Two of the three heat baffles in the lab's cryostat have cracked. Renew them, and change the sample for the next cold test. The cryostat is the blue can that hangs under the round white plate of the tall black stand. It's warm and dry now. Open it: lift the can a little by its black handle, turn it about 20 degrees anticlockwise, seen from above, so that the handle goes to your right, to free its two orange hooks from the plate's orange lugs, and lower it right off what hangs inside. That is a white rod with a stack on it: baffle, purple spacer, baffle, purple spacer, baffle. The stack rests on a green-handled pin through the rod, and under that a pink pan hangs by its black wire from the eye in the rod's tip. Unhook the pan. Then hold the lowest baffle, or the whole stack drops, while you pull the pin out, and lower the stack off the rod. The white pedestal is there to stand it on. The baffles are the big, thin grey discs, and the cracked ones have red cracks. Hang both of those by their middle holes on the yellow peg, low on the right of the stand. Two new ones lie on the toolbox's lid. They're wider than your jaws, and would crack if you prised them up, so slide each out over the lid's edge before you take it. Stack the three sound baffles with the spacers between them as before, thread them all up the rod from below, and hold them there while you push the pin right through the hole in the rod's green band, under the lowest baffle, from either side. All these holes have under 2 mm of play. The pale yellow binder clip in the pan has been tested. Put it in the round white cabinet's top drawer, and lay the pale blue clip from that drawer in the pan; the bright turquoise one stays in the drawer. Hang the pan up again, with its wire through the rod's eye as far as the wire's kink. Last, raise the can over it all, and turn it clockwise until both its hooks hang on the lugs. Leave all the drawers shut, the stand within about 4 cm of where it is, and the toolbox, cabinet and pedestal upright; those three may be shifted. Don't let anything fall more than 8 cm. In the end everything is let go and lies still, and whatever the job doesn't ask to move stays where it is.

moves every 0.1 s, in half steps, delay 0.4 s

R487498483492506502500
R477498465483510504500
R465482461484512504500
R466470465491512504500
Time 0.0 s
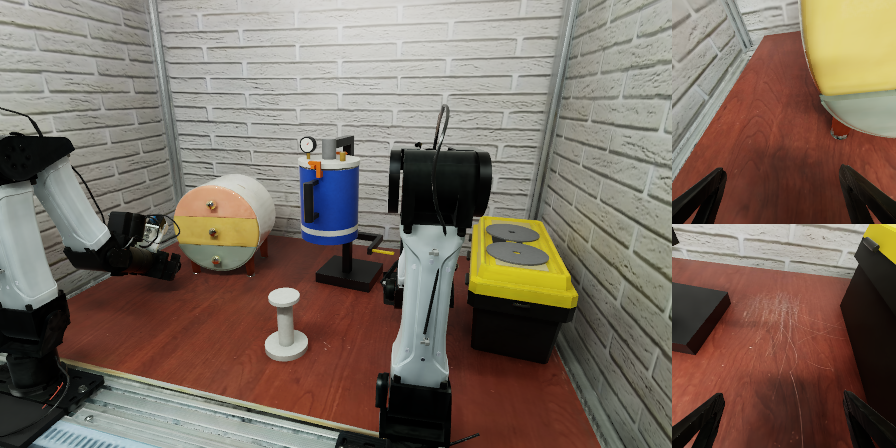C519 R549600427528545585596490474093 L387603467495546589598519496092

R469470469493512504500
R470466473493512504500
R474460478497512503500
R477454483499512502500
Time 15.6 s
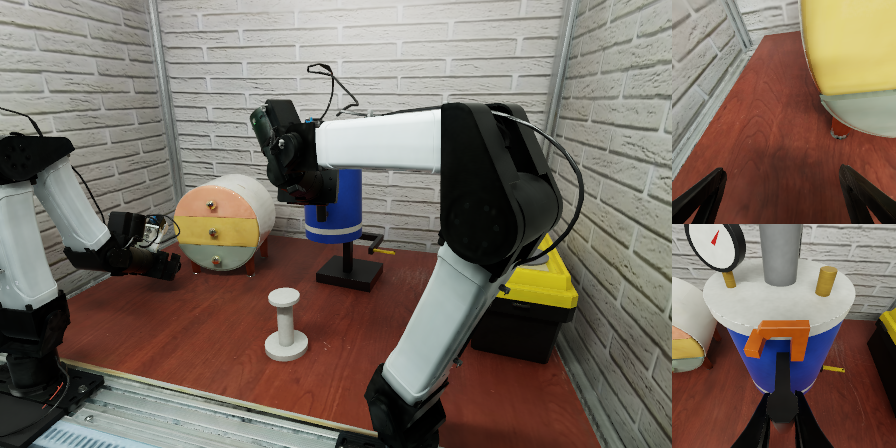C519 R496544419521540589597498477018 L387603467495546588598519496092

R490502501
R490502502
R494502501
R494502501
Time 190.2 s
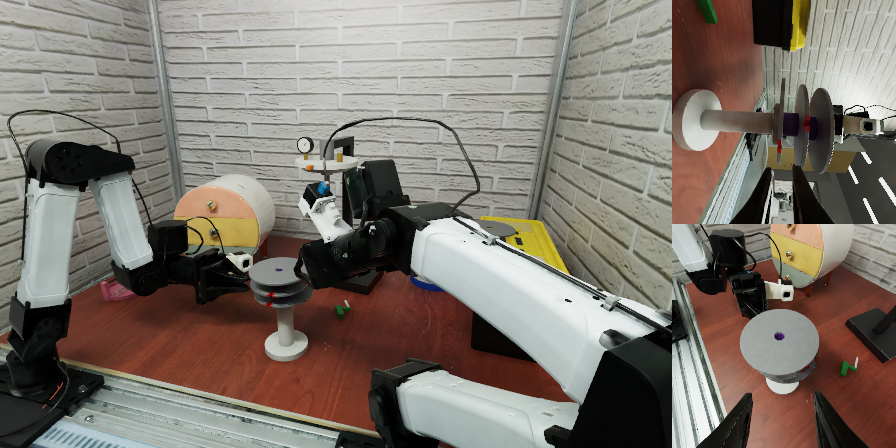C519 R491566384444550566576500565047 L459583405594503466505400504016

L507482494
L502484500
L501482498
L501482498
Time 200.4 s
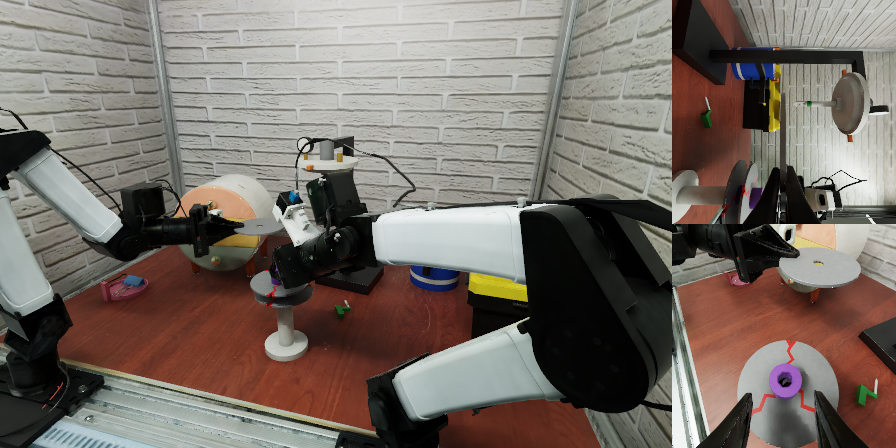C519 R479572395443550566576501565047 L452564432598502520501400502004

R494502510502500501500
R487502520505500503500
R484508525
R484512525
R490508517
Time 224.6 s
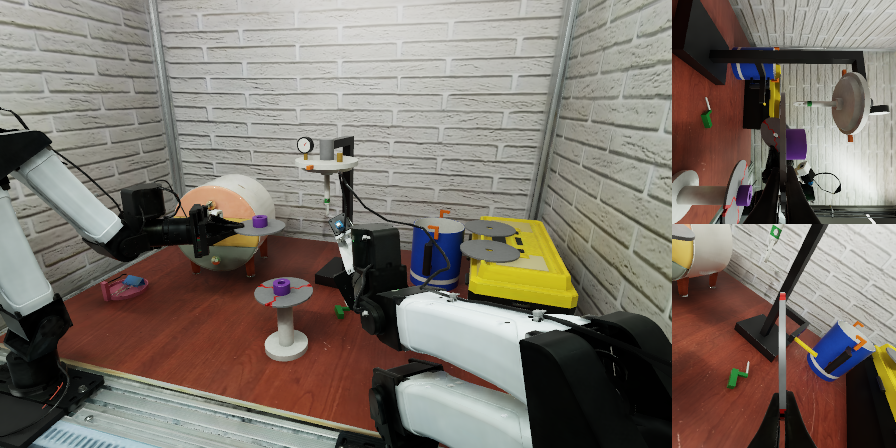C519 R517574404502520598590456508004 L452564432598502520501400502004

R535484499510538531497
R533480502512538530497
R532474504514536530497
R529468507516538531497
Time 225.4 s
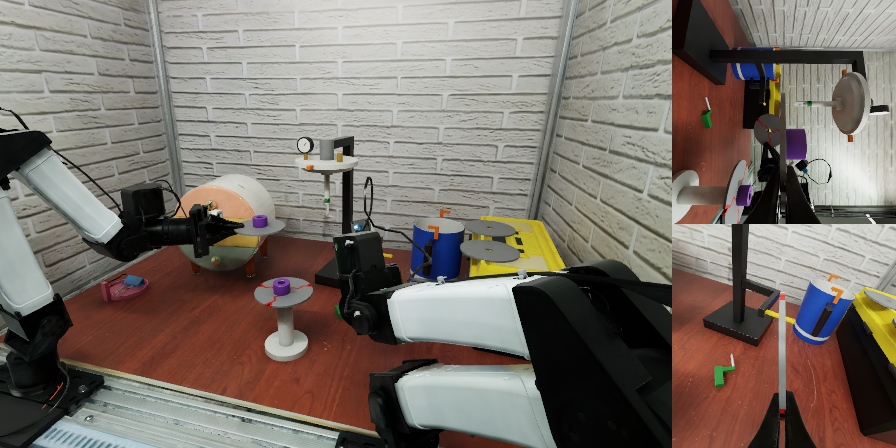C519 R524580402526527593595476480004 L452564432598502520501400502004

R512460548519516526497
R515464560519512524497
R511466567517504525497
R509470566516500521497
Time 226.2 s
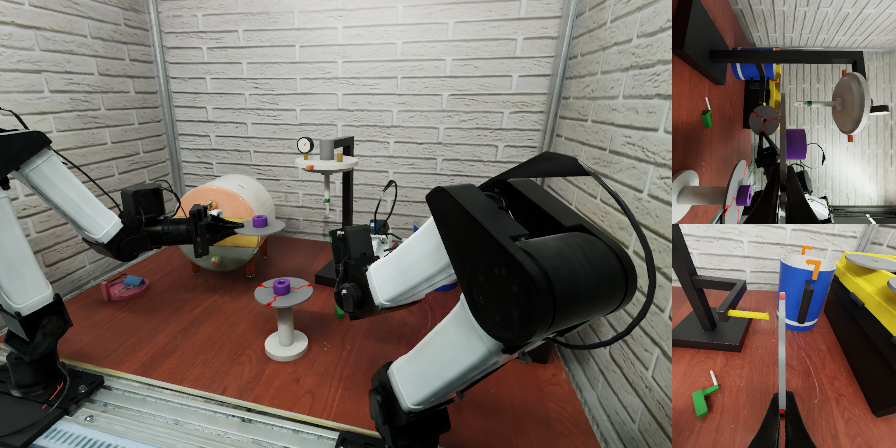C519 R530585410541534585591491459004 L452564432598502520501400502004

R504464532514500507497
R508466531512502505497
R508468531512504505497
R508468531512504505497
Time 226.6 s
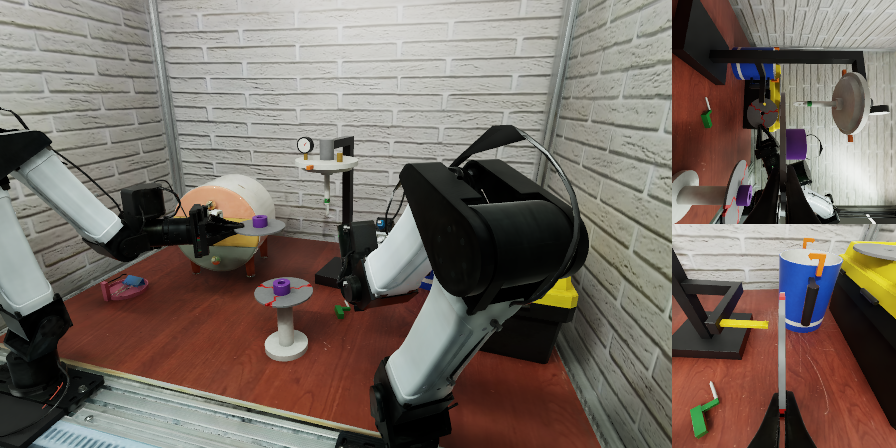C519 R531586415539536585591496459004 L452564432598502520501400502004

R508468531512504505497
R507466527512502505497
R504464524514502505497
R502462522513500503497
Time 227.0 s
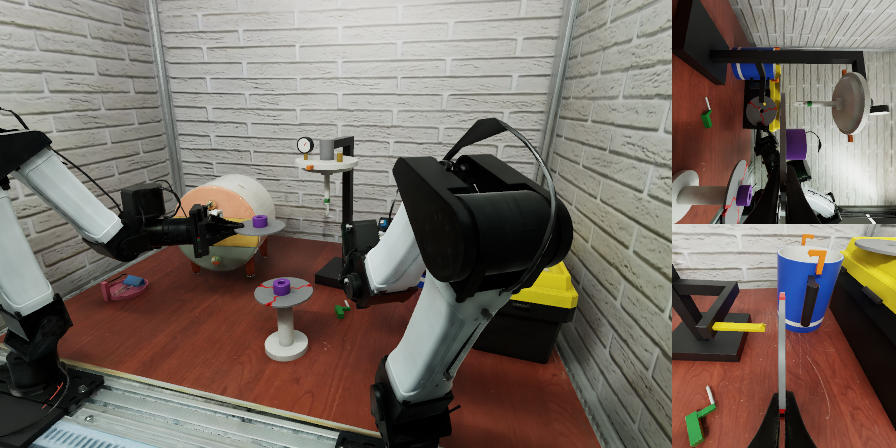C519 R532587417540537584591497458004 L452564432598502520501400502004

R499464521513500503497
R499462521513500503497
R501462520513500503497
R500466516511500503497
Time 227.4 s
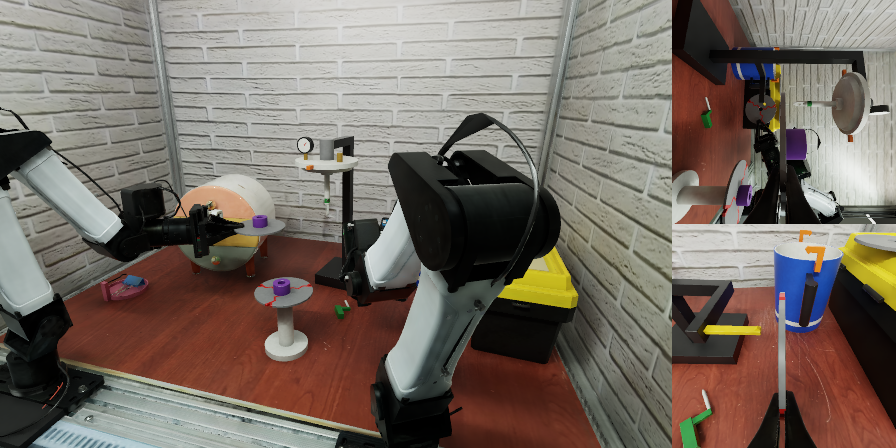C519 R533588418541538583590497457004 L452564432598502520501400502004

R501480510506500500497
R499490502
R500496500
hold
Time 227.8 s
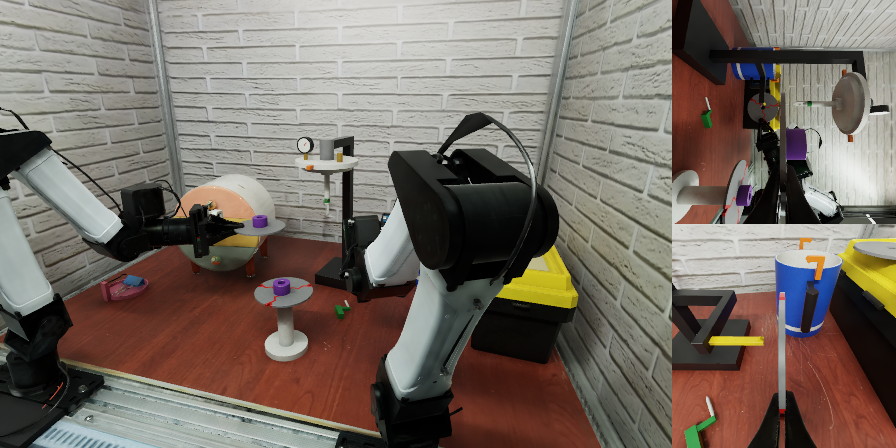C519 R533585420541536584590500456004 L452564432598502520501400502004

hold
R497498503
R493496504502502500497
R489498507
R487504507
R491508506498502499497
R497508503
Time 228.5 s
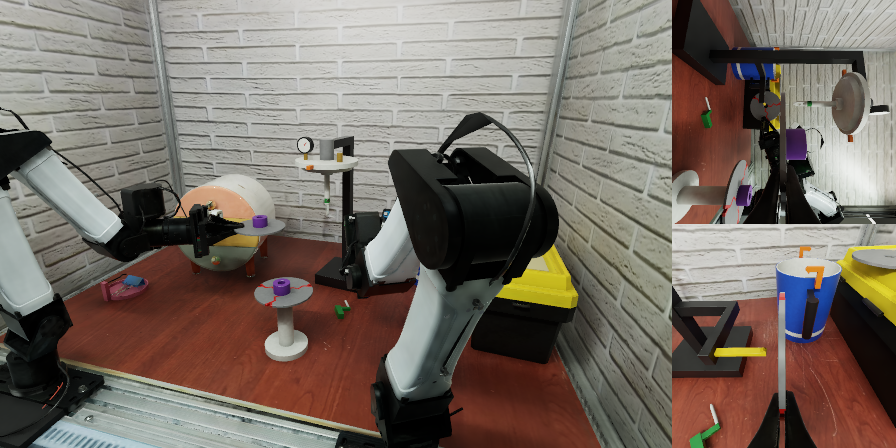C519 R533584421541534585590501456004 L452564432598502520501400502004

R502504500
R503506497
R503508497
R503508497
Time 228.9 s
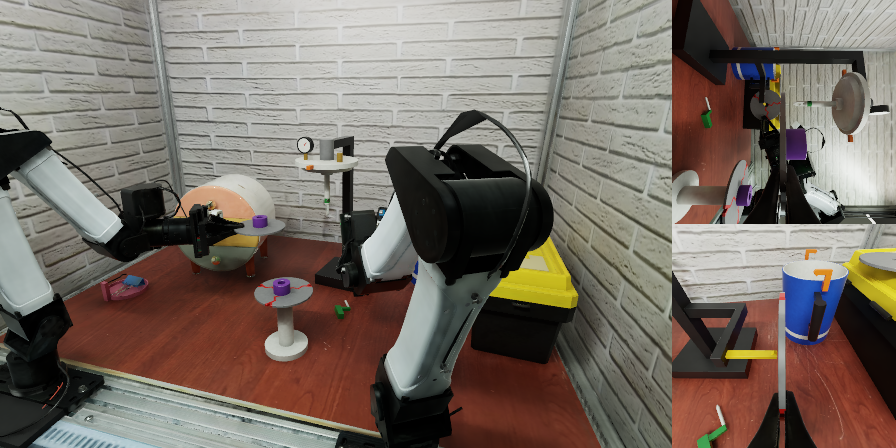C519 R531583422540534585591501458004 L452564432598502520501400502004

R501508498
R501506498
hold
hold
hold
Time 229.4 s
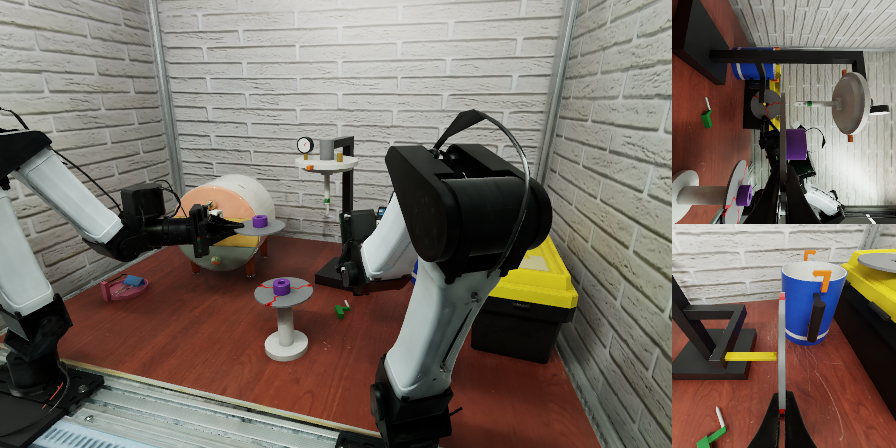C519 R531583422540534585590501457004 L452564432598502520501400502004

hold
R496502501
R492502502500502500497
R489502505
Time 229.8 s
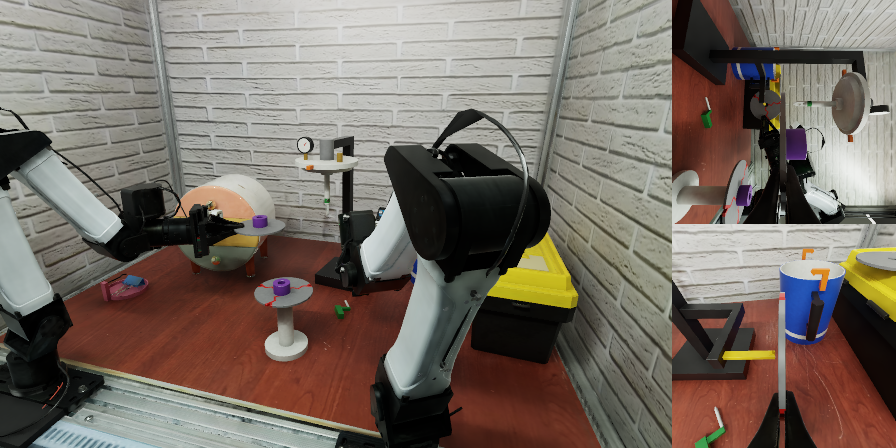C519 R531583422541534585590501456004 L452564432598502520501400502004

R487500507
R487498507
R485498508500500500497
R489498505
R495500503
hold
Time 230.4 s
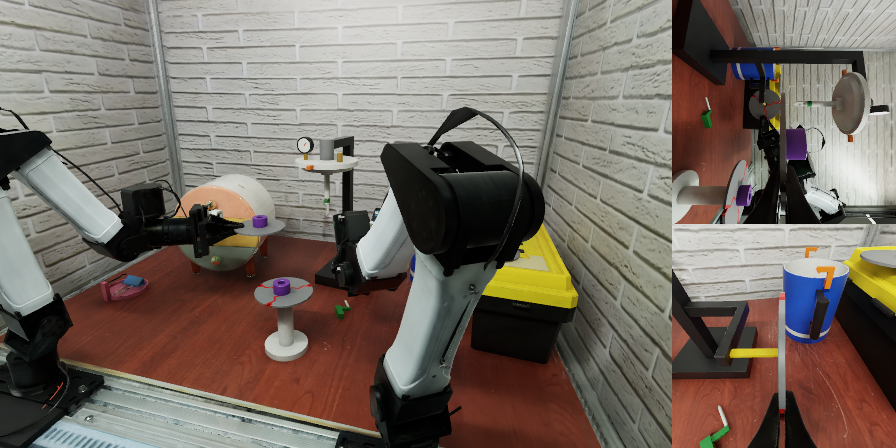C519 R529584423542534584590501456004 L452564432598502520501400502004

hold
hold
hold
R494502501
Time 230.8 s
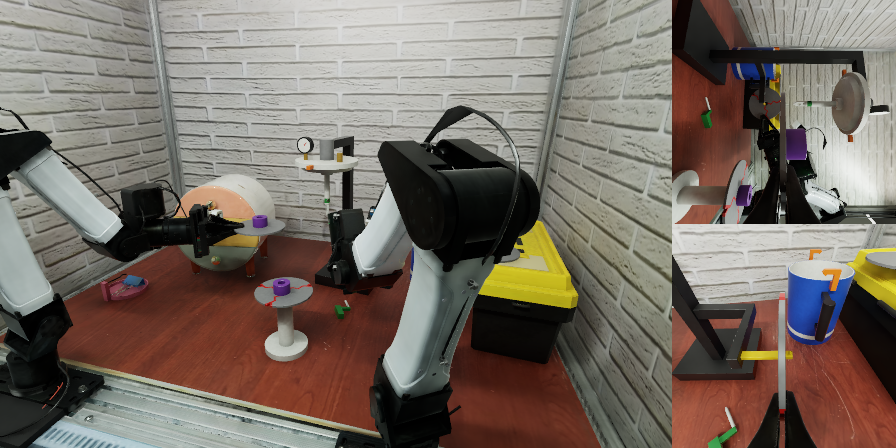C519 R527583424541534585590501456004 L452564432598502520501400502004

R487502505500502500497
R480502509
R478502510
R487502505
R491502504
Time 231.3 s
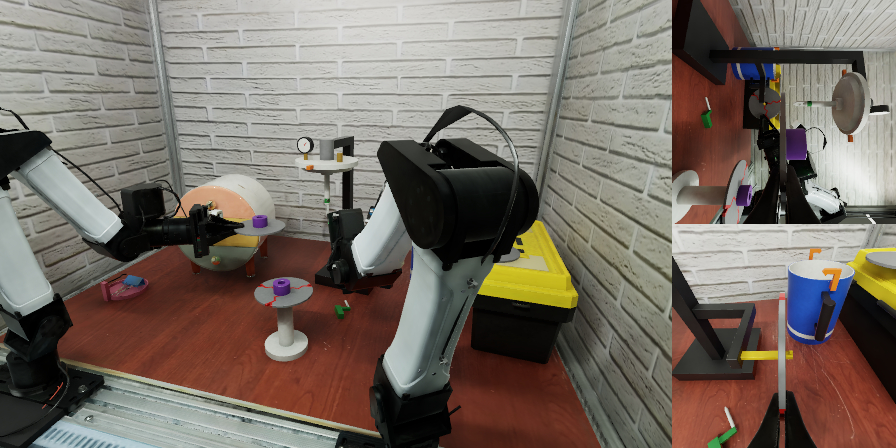C519 R527583424541534584590501456004 L452564432598502520501400502004

R491502504
R487502505
R489502505
R493506504
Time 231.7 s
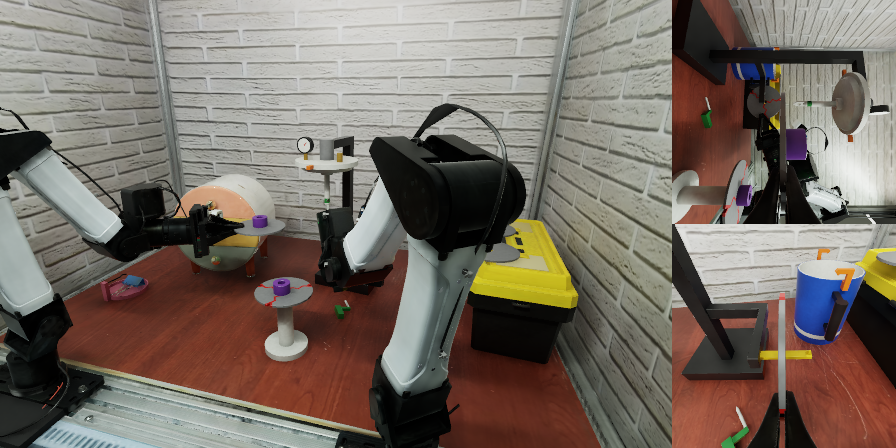C519 R523584426541534585590501456004 L452564432598502520501400502004

R493510504498500500497
R492510502
R496504501
hold
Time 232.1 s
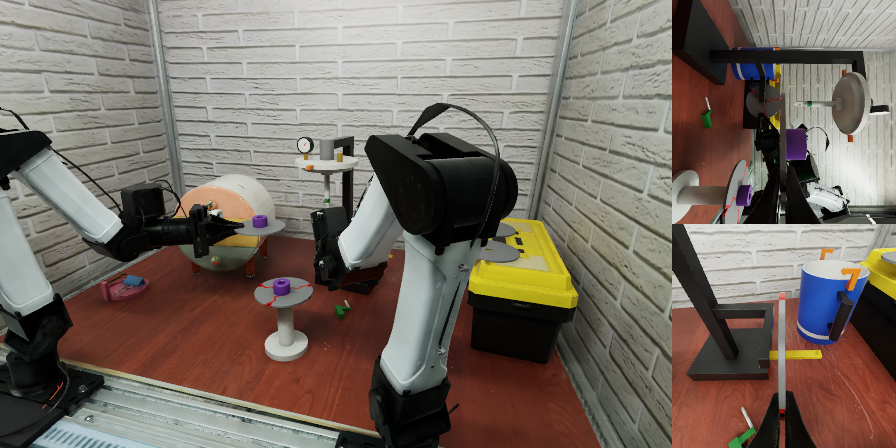C519 R521584427541534585590501456004 L452564432598502520501400502004

hold
hold
R500500500502500500514
R500500500500500500512
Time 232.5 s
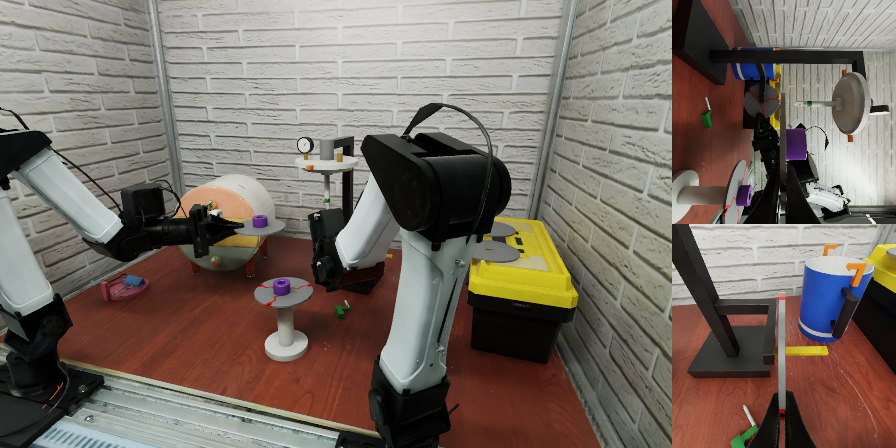C519 R520585427541535584590501456004 L452564432598502520501400502004

R500500500500500500510
hold
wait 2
R500502484498502499500
R498502469495504497500
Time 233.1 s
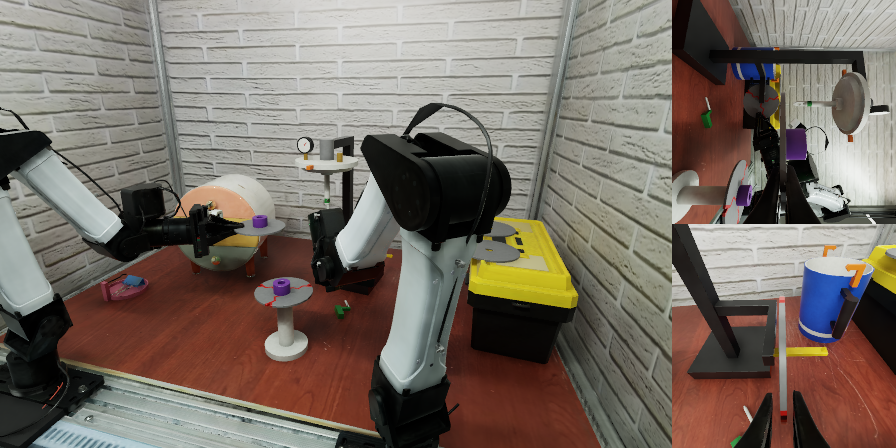C519 R520585427541534584590501456015 L452564432598502520501400502004

R493498456495504495500
R493492450495504495500
R499488449496504493500
R506492449496504491500
R518498458491504482500
R526504464487504472500
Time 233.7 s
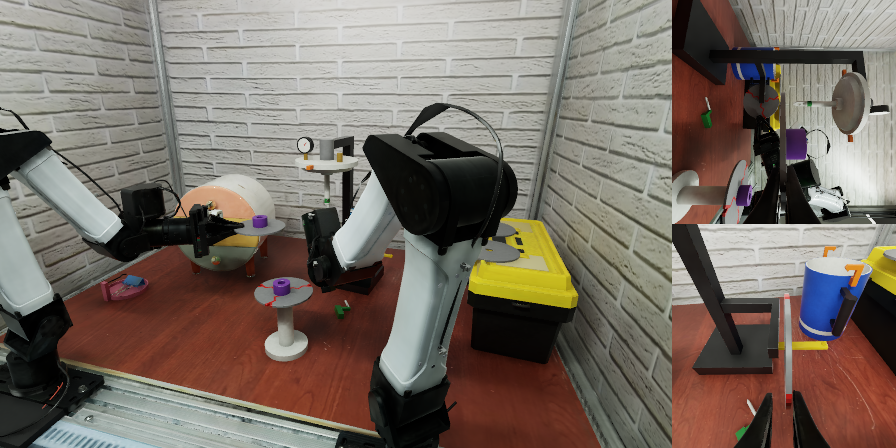C519 R518583425541534584590501456015 L452564432598502520501400502004

R537508468482506463500
R543508468481506457500
R544506470481506459500
R543504473482506461500
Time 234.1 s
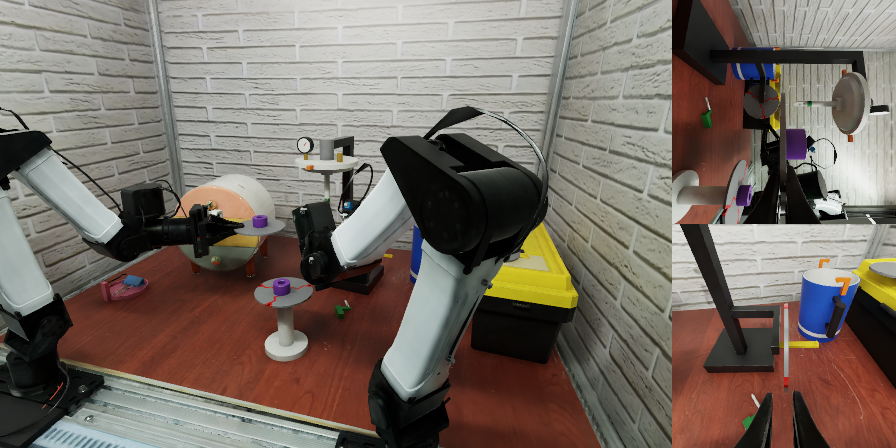C519 R516578420543531585589500455015 L452564432598502520501400502004

R544500476482508461500
R547500475481508459500
R547502475482510461500
R544500476483508465500
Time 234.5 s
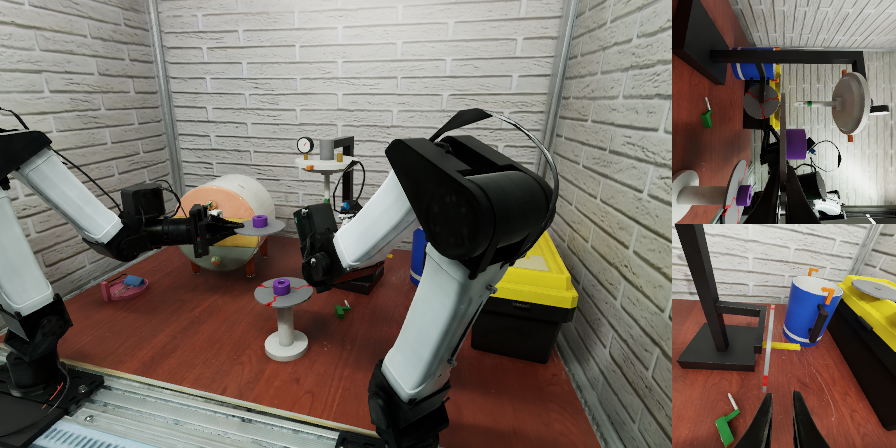C519 R520578418548529583588485454015 L452564432598502520501400502004

R542496479483510465500
R546494480482510463500
R545496480483510465500
R540496479483510467500
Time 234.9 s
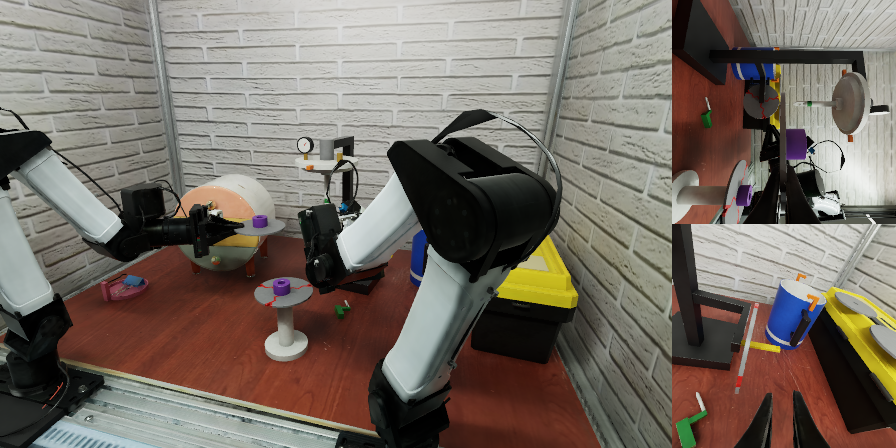C519 R525576416556526579581466453015 L452564432598502520501400502004

R538494480481510468500
R540494479481512466500
R542496479481512468507
R538498480482512470507
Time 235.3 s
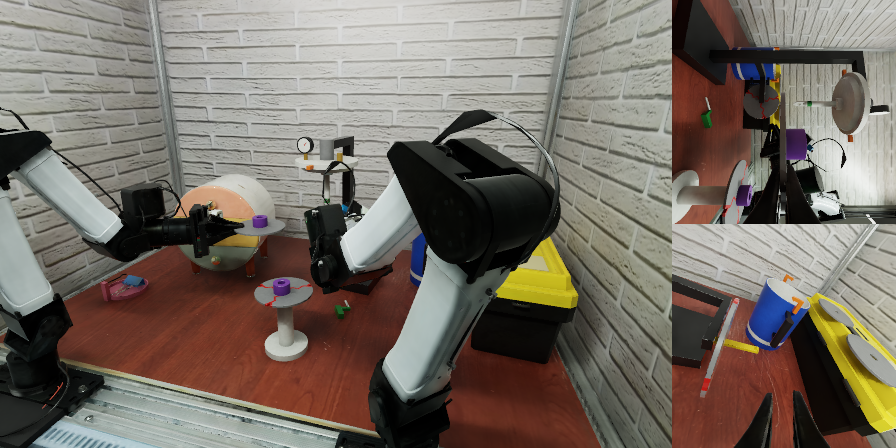C519 R530575415563522574573450453015 L452564432598502520501400502004

R539498482478512469500
R541496481475514467500
R539500482476514469500
R533502483476512471500
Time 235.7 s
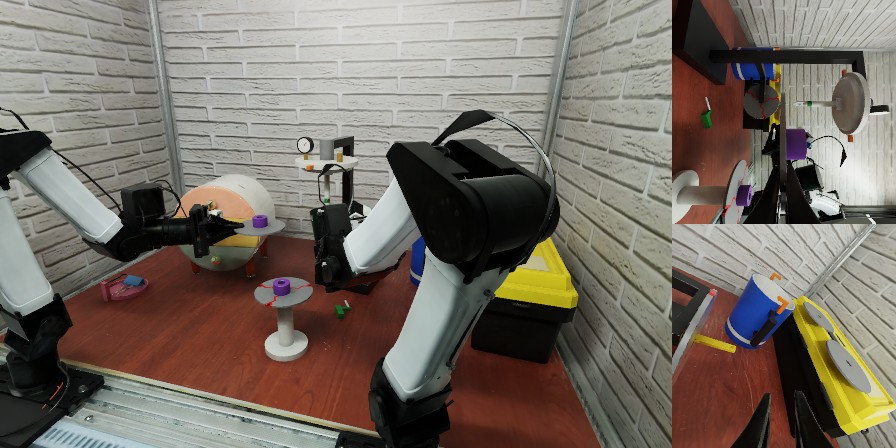C519 R535572414570517570562438453020 L452564432598502520501400502004

R534504481474514472500
R538502480472516470500
R536502480472514472507
R532504481473514474507
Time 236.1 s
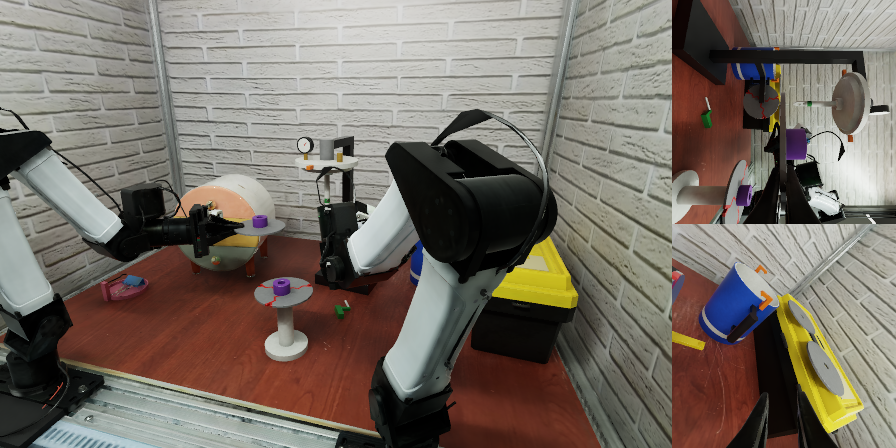C519 R539570412575513565552428454022 L452564432598502520501400502004

R532502481473514474500
R536502480468516473500
R534502481471516474500
R530502482472514478500
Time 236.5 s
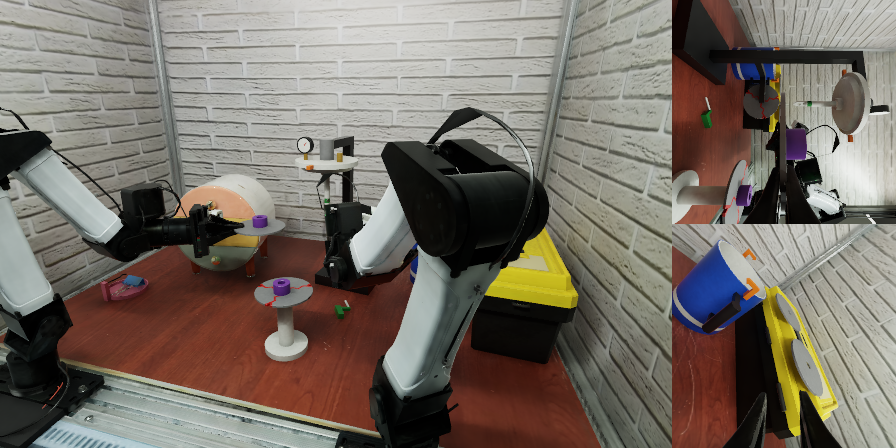C519 R544568411581509558538417459026 L452564432598502520501400502004

R530502482469514477500
R534500481467516475500
R532500481467516477500
R529500482470514481500
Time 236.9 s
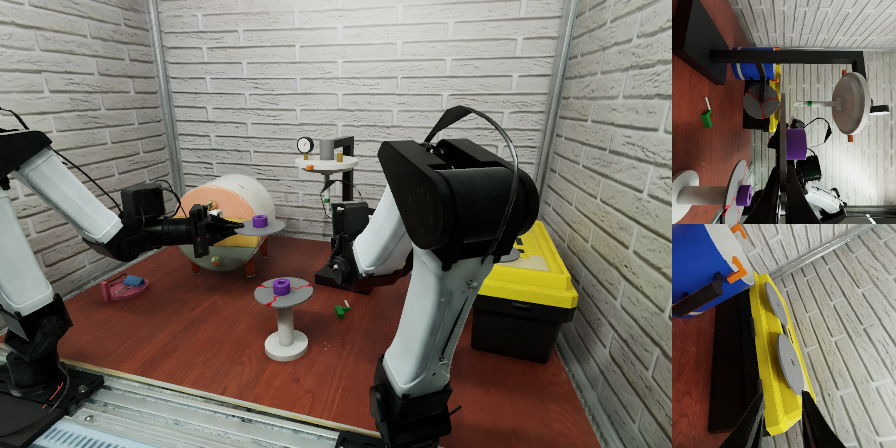C519 R548566410586505550525409467028 L452564432598502520501400502004

R527498483471514483500
R525498483471514485500
R523500484472512487500
R519498487476510488500
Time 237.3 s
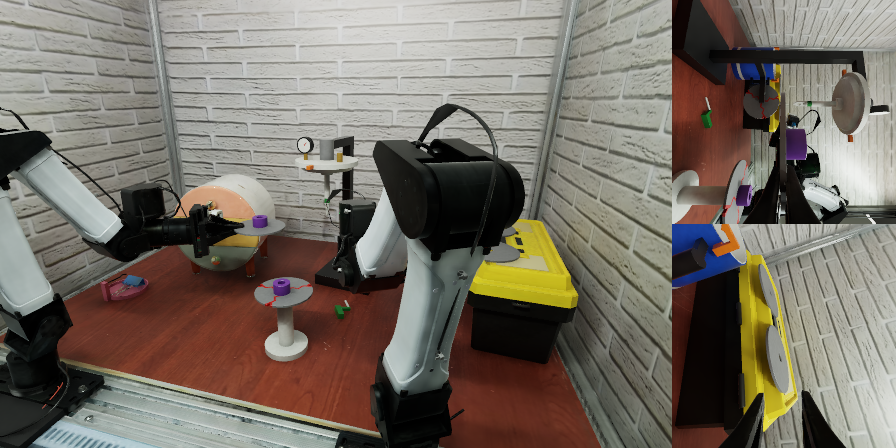C519 R552565409590502543513404477028 L452564432598502520501400502004

R520502491479510489500
R521506493479510491500
R521508493482508492500
R513504495488506495500
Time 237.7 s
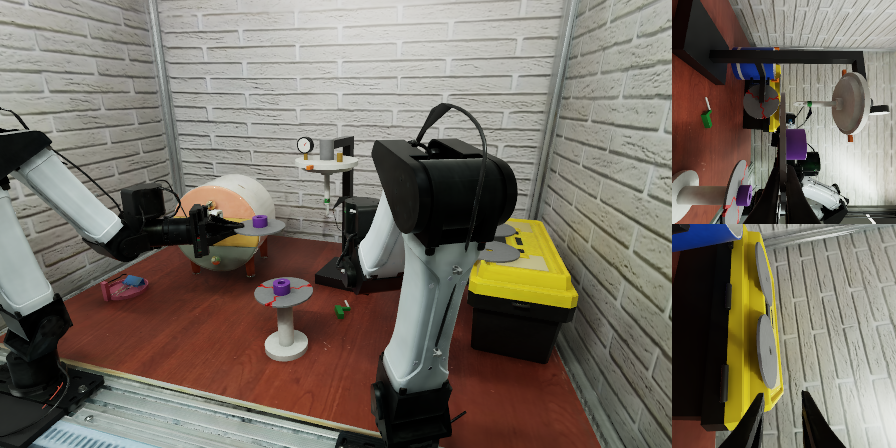C519 R556563407593500536505401487028 L452564432598502520501400502004

R507504496491502496500
R504504499493500498500
R503502497
R504504499
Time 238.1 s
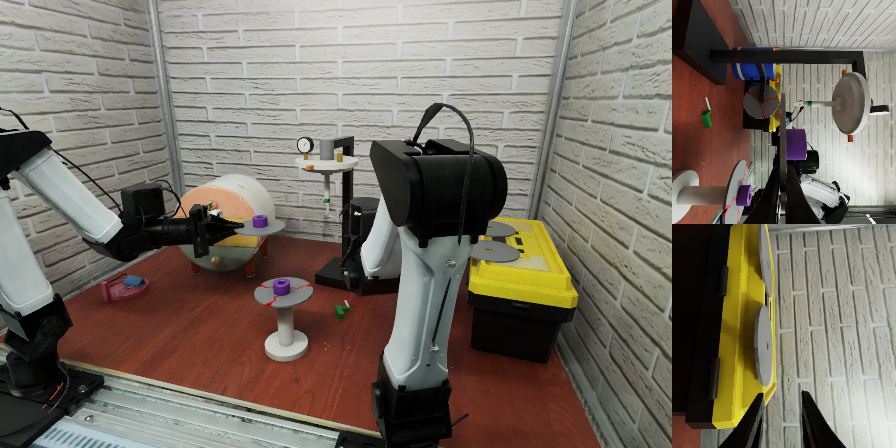C519 R558564406595499532501400495028 L452564432598502520501400502004

R504504499
R504504499
R502504500
hold
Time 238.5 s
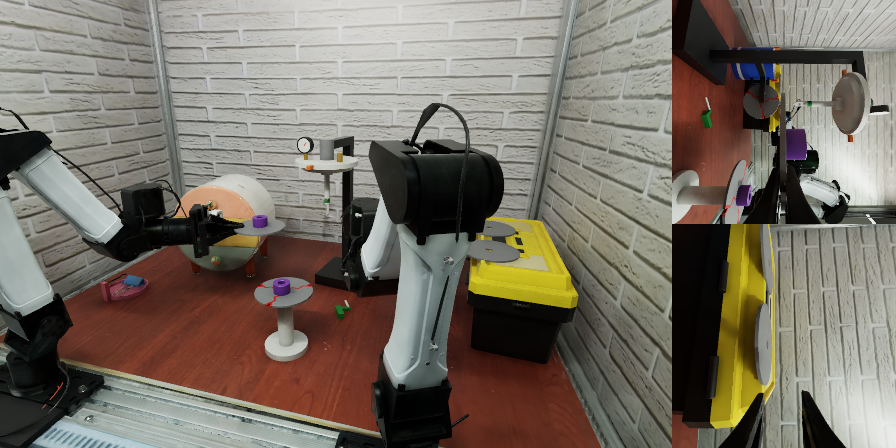C519 R558564406595499530500400497028 L452564432598502520501400502004

hold
hold
hold
hold
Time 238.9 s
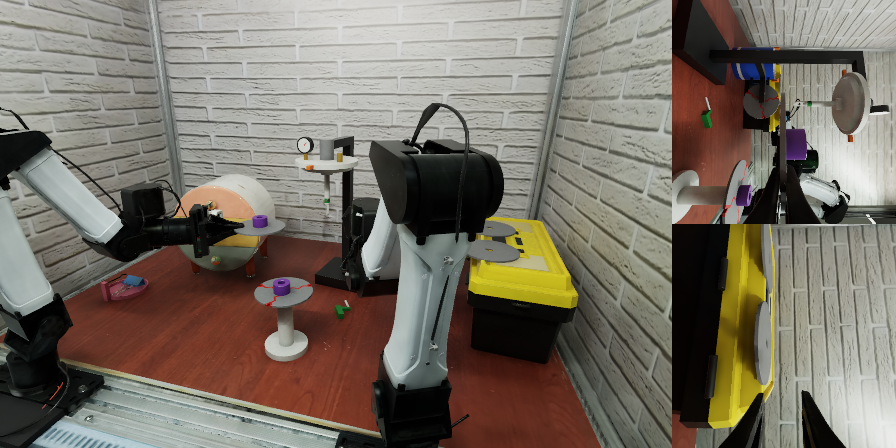C519 R559564406595499530500400498028 L452564432598502520501400502004

hold
hold
hold
R501510504504498501500
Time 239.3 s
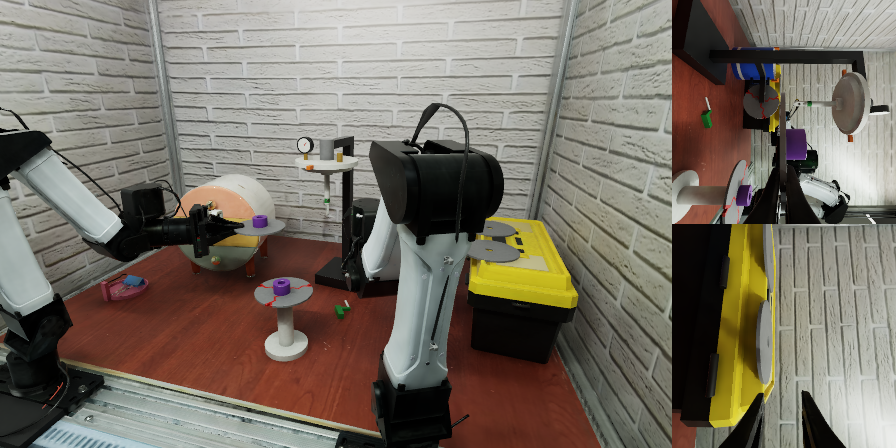C519 R559564405595499530500400499028 L452564432598502520501400502004

R504522507509498502500
R505530513504498501500
R506532517500498500500
R509518518
R511508518
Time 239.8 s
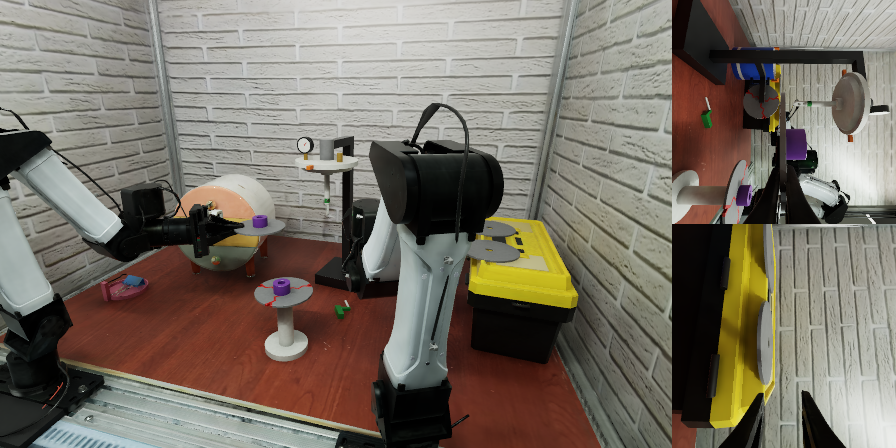C519 R559565406595499530500400498028 L452564432598502520501400502004

R511500520
R510496524
R512494530506498500500
R513492534506498500500
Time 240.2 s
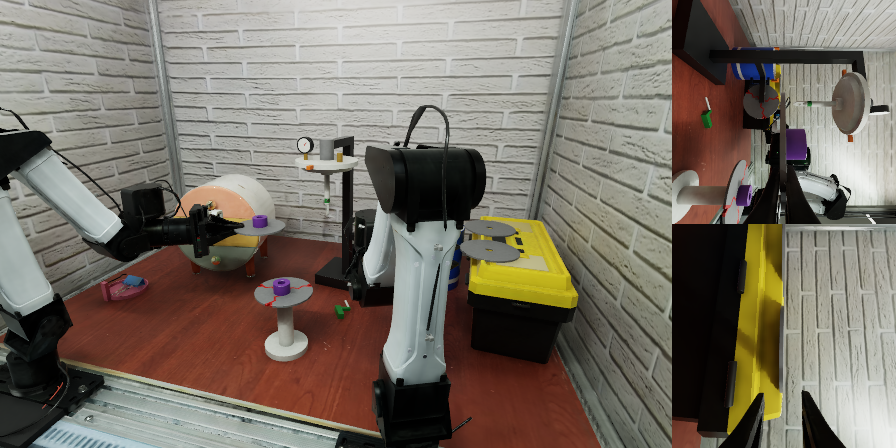C519 R560569407595499531499400500028 L452564432598502520501400502004

R513492536504498501500
R513490534
R507492529
R507498527
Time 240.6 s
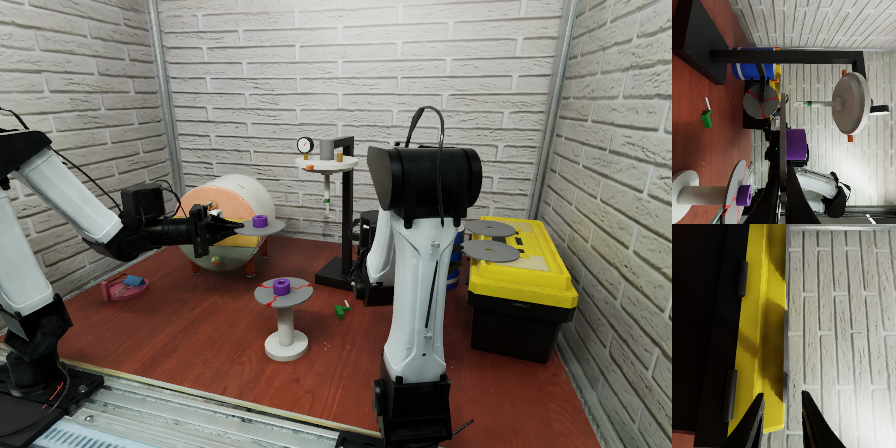C519 R563570409595499530499400501028 L452564432598502520501400502004

R506500525
R509500527
R511496526504500501496
R510496524
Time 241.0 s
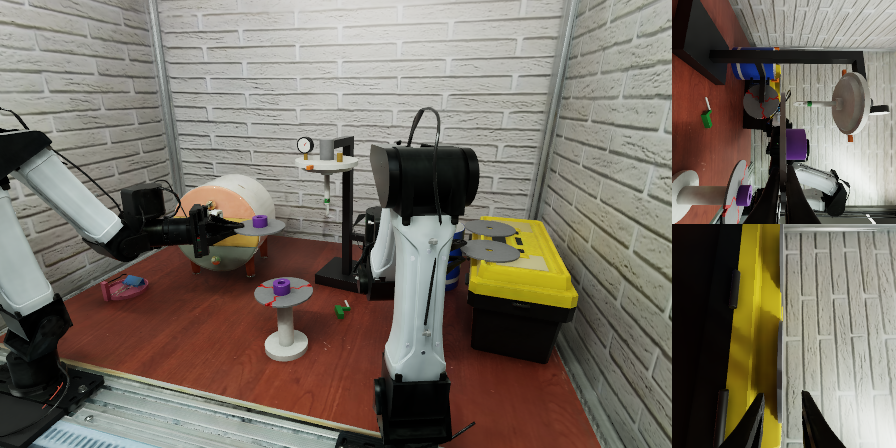C519 R565569412595499531499400499028 L452564432598502520501400502004

R510496522
R505496519
R502496516
R500498515
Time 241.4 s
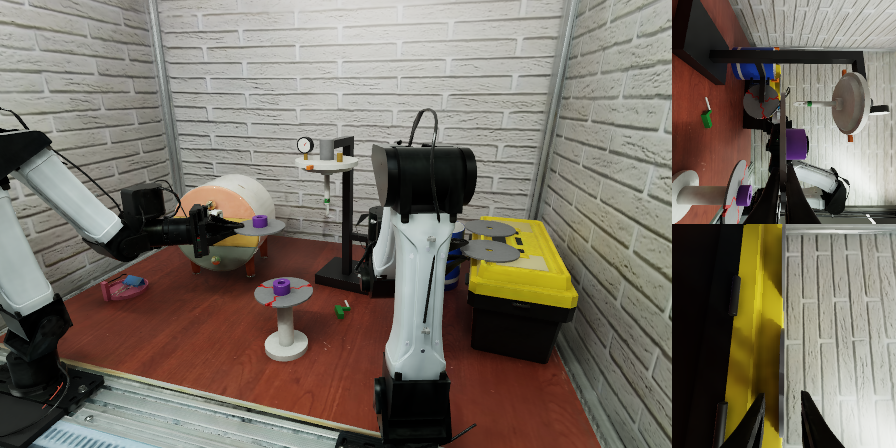C519 R567570414595499531499400500026 L452564432598502520501400502004

R499496513
R499496513
R499496513
R501498510
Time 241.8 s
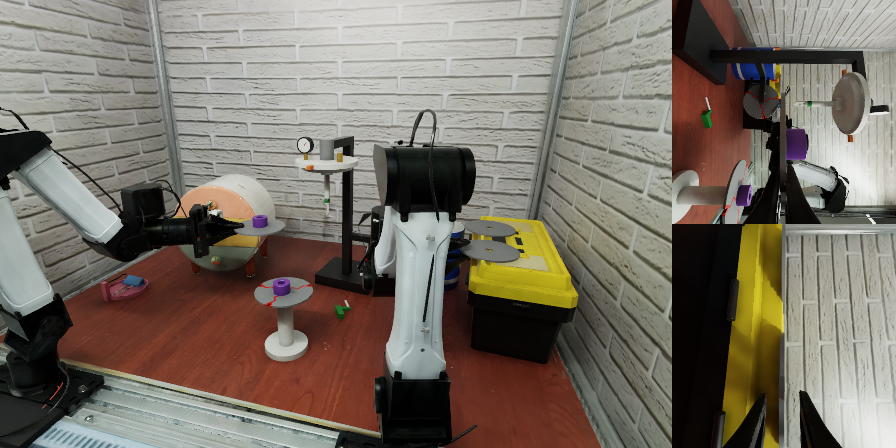C519 R568570415595499531499400500025 L452564432598502520501400502004

R500500506
hold
hold
hold
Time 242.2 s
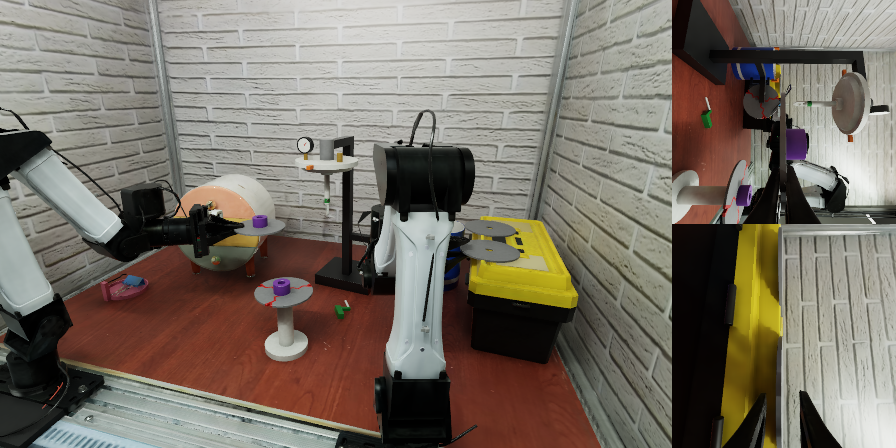C519 R568569416595499531499400498025 L452564432598502520501400502004

hold
R502502500500502500495
R502502500500502500495
R504502499500502500493
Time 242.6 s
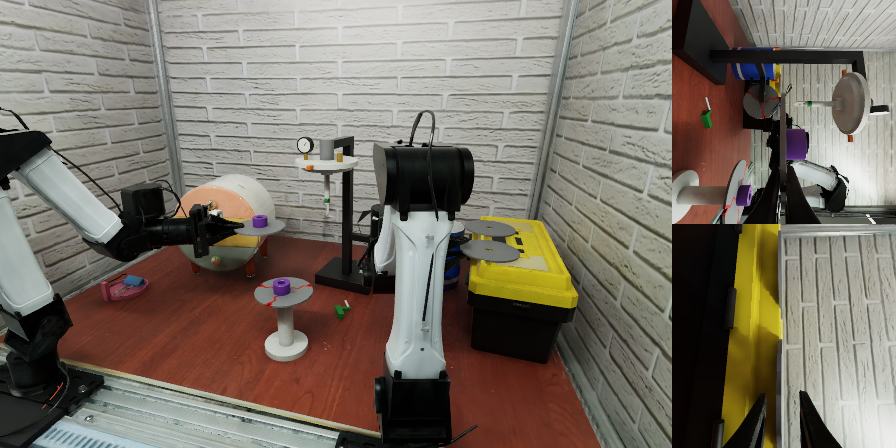C519 R568569417595499531500400498025 L452564432598502520501400502004

R505502497500502500495
R505502497
R503500497
R501500498502500500484
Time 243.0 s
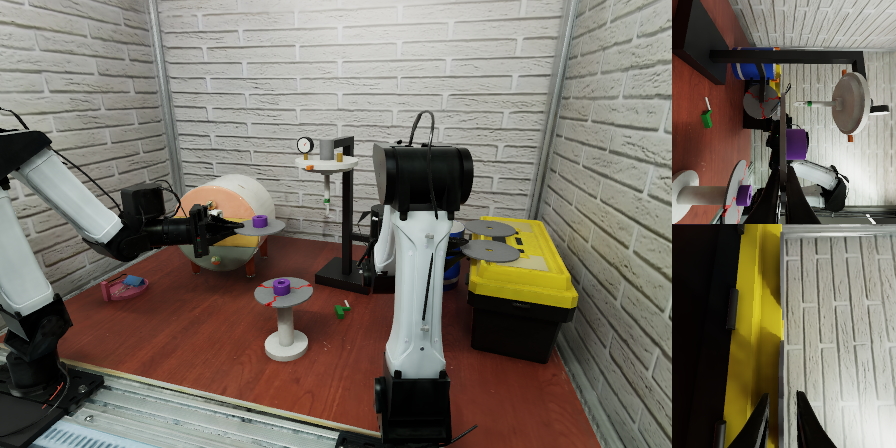C519 R568570417595499531500400499019 L452564432598502520501400502004

R500498498502500500484
hold
hold
hold
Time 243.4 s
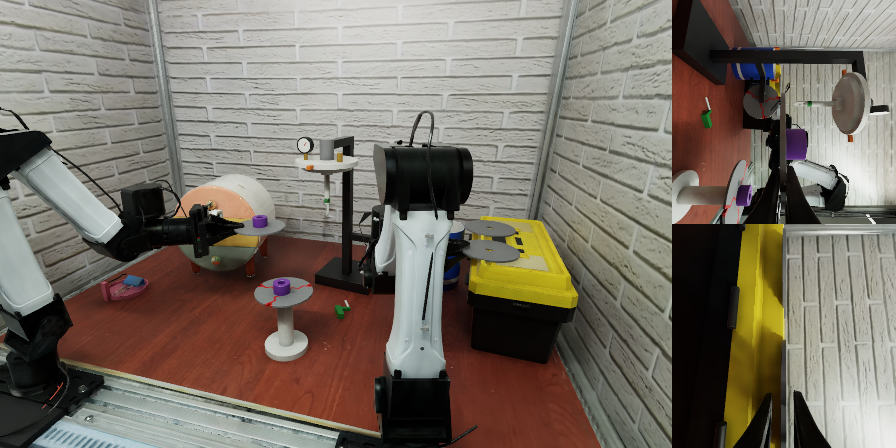C519 R569570417595499530500400499010 L452564432598502520501400502004

hold
hold
hold
hold
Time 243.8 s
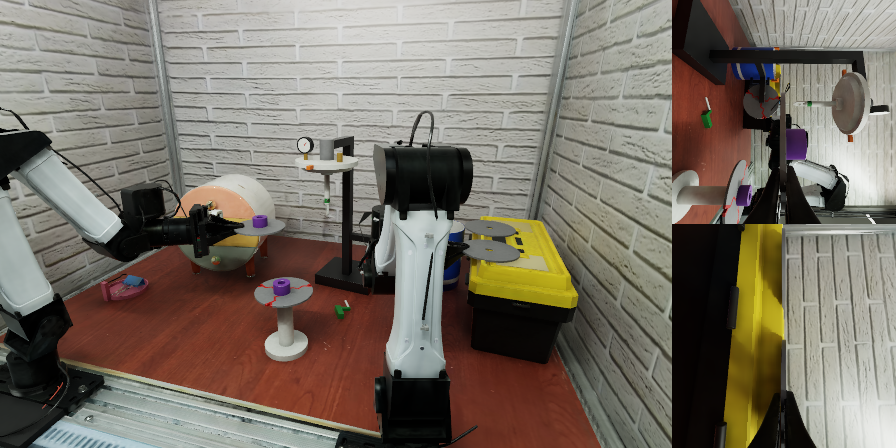C519 R569570417595499530500400499003 L452564432598502520501400502004

R500504498
R500504498
R500504498
R500504498
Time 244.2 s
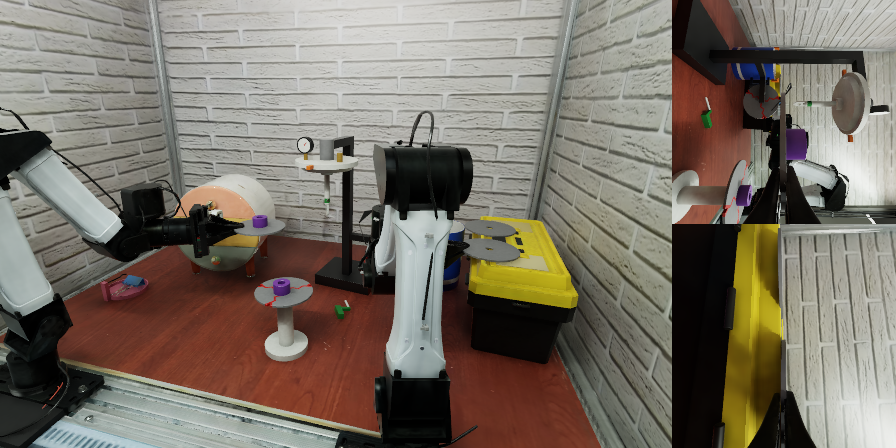C519 R569569417595499530499400497003 L452564432598502520501400502004

hold
R500504498
hold
hold
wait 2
